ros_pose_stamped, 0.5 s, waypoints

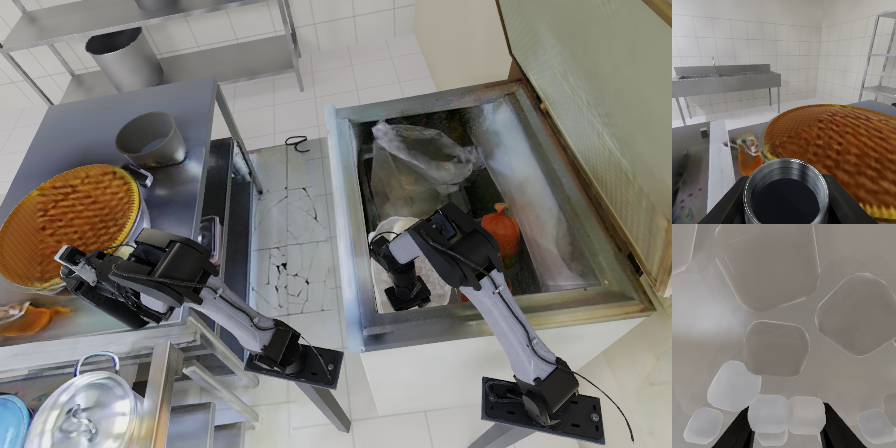R 222 18 15, -17 -13 -98, 55 -84 1, 46. L 65 743 346, 13 99 5, 99 -13 0, 52. Camera -203 -19 1044, 53 24 -81, 21 -97 -14
right_pose: {position: {x: 0.2221, y: 0.0183, z: 0.0146}, orientation: {x: 0.953, y: 0.284, z: -0.099, w: 0.037}}
right_gripper: {position: 0.0457}
left_pose: {position: {x: 0.0647, y: 0.7432, z: 0.3461}, orientation: {x: -0.517, y: -0.454, z: -0.546, w: 0.478}}
left_gripper: {position: 0.0515}

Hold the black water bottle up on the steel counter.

right_pose: {position: {x: 0.2827, y: 0.0321, z: 0.1154}, orientation: {x: 0.972, y: 0.233, z: -0.020, w: 0.012}}
right_gripper: {position: 0.0114}
left_pose: {position: {x: 0.0726, y: 0.7238, z: 0.4412}, orientation: {x: -0.533, y: -0.456, z: -0.544, w: 0.460}}
left_gripper: {position: 0.0302}
